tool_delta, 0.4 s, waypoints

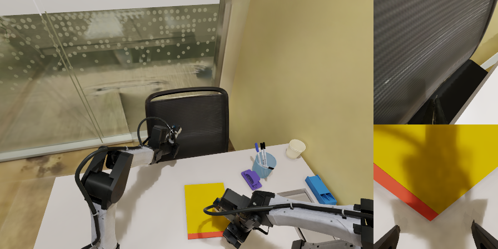R 183 781 225, -7 100 6, 66 0 75, 88. L -51 753 599, 44 62 65, 82 0 -57, 0. Camera 817, 0 71 70, 100 0 0

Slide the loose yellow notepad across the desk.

R510493510501496500501 L500500500
